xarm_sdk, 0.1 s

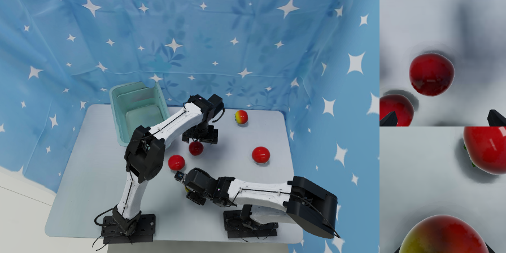R 132 -20 30, 35 37 -86, 86 -50 14, 62. L 300 -56 100, -1 0 -100, -15 -99 0, 93. Camera -121 -13 915, 52 0 -85, -4 -100 -2
right.set_servo_cartesian([132.4, -19.8, 29.7, 170.7, -29.7, 64.6])
right.set_gripper_position(555)
left.set_servo_cartesian([299.6, -56.4, 99.6, -179.9, 0.3, -8.9])
left.set_gripper_position(836)

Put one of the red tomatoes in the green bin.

right.set_servo_cartesian([132.4, -19.8, 29.8, 170.8, -29.6, 64.5])
right.set_gripper_position(501)
left.set_servo_cartesian([296.6, -55.4, 101.8, -180.3, 0.0, -9.8])
left.set_gripper_position(846)
